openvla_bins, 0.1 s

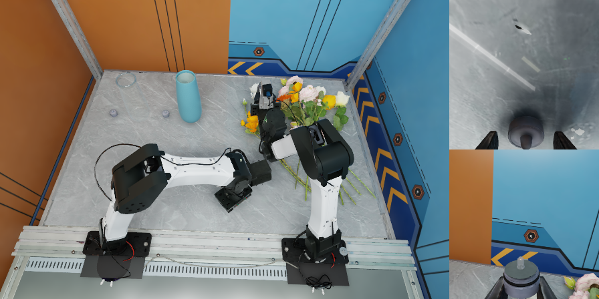R 134 -216 899, -6 -93 37, 99 -8 -6, 25. L 26 176 847, -1 51 86, 78 -53 33, 47. Camera 837, 2 -51 -86

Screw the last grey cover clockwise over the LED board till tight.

128 128 128 128 128 128 0 128 128 127 128 127 127 130
